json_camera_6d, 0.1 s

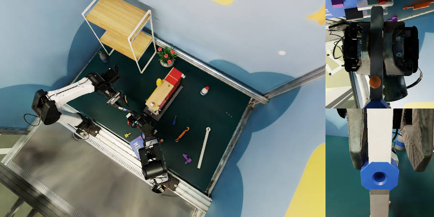R -195 19 913, -67 -70 24, 72 -70 -4, 9. L -215 -5 853, 66 71 23, 74 -67 -5, 27. Camera 1007, 1 -21 -98
{"right": {"position": [-0.195, 0.019, 0.913], "rotation": [-0.198, -0.141, -0.970, 0.717, -0.696, -0.045], "gripper": 0.009}, "left": {"position": [-0.215, -0.005, 0.853], "rotation": [-0.122, -0.200, 0.972, 0.740, -0.671, -0.045], "gripper": 0.027}}

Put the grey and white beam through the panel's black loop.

{"right": {"position": [-0.190, 0.018, 0.920], "rotation": [-0.216, -0.179, -0.960, 0.732, -0.680, -0.038], "gripper": 0.000}, "left": {"position": [-0.216, -0.006, 0.851], "rotation": [-0.133, -0.202, 0.970, 0.741, -0.671, -0.038], "gripper": 0.028}}
